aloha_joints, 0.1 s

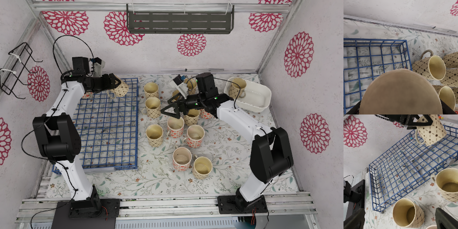R joints 24 100 77 -16 -53 -1, 353 0 237, 10 92 -37, 82 -29 -49, 92. L joints 5 116 99 -35 28 -8, 526 260 178, 57 -44 -69, -13 -88 45, 75. Camera -104 0 913, 52 -2 -85, -3 -100 1
[0.079, 2.027, 1.725, -0.617, 0.496, -0.136, 0.81, 0.418, 1.742, 1.338, -0.278, -0.930, -0.011, 1.00]

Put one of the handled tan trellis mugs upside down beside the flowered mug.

[0.088, 2.129, 1.910, -0.742, 0.322, 0.032, 0.37, 0.463, 1.834, 1.473, -0.671, -0.834, -0.324, 1.00]
